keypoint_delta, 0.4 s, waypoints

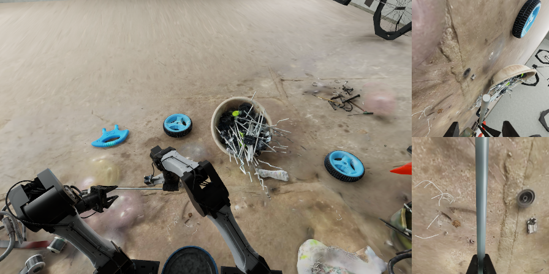R -144 832 427, 0 100 0, -1 0 100, 7. L -402 819 401, 51 56 65, 0 -76 65, 43. Camera 1009, 0 75 67, 100 0 0

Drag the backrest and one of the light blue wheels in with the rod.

R500502500502500505502501492 L515522527500508493499490510
